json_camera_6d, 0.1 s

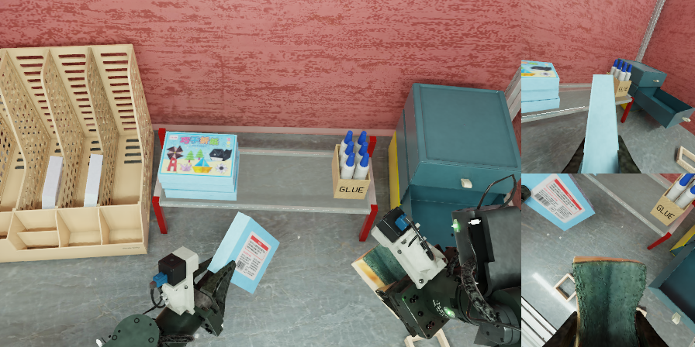R 186 151 676, -36 11 93, 77 -53 36, 48. L -58 143 768, 57 -67 48, 80 32 -51, 25. Camera 925, 2 -58 -82
{"right": {"position": [0.186, 0.151, 0.676], "rotation": [-0.531, -0.841, -0.107, 0.769, -0.531, 0.355], "gripper": 0.048}, "left": {"position": [-0.058, 0.143, 0.768], "rotation": [-0.189, -0.671, -0.716, 0.802, 0.316, -0.508], "gripper": 0.025}}

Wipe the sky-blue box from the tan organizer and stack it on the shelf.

{"right": {"position": [0.245, 0.174, 0.668], "rotation": [-0.309, -0.951, -0.021, 0.922, -0.305, 0.239], "gripper": 0.042}, "left": {"position": [-0.063, 0.126, 0.757], "rotation": [0.283, -0.431, -0.857, 0.830, 0.558, -0.006], "gripper": 0.000}}
